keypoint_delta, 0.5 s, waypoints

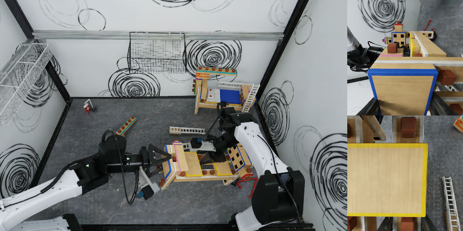R 112 705 370, -62 78 -10, -18 -1 98, 32. L -21 621 312, 93 29 20, -29 96 -4, 64. Camera 897, 1 77 64, 100 -1 0

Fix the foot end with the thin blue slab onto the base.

R502501501492499530503499468 L504500500511463502488542498
